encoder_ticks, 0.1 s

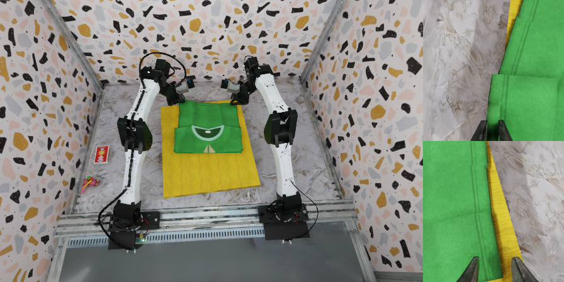R joints 9 145 145 -75 -27 -66, 519 -139 115, 16 48 -86, 98 -21 7, 33. L joints -14 148 151 -72 25 61, 534 102 116, 21 -49 -85, -97 -21 -12, 12. Camera -172 8 960, 49 -3 -87, -6 -100 1
2155,3699,3695,1199,1741,1297,33,1894,3736,3765,1230,2328,2748,12

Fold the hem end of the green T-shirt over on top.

2148,3685,3709,1192,1738,1290,33,1894,3736,3765,1230,2328,2748,0
